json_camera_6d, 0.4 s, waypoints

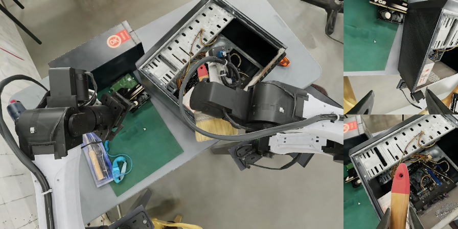R 99 -82 537, -20 -45 87, 97 -23 10, 24. L -129 1 534, 36 -8 93, 52 -81 -27, 70. Camera 796, 0 -20 -98
{"right": {"position": [0.099, -0.082, 0.537], "rotation": [-0.153, -0.860, -0.486, 0.967, -0.231, 0.104], "gripper": 0.024}, "left": {"position": [-0.129, 0.001, 0.534], "rotation": [-0.776, -0.579, 0.249, 0.517, -0.811, -0.273], "gripper": 0.070}}

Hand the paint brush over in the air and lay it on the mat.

{"right": {"position": [0.070, -0.040, 0.533], "rotation": [-0.374, -0.763, -0.527, 0.876, -0.477, 0.068], "gripper": 0.000}, "left": {"position": [-0.129, 0.002, 0.530], "rotation": [-0.777, -0.583, 0.237, 0.518, -0.806, -0.286], "gripper": 0.070}}
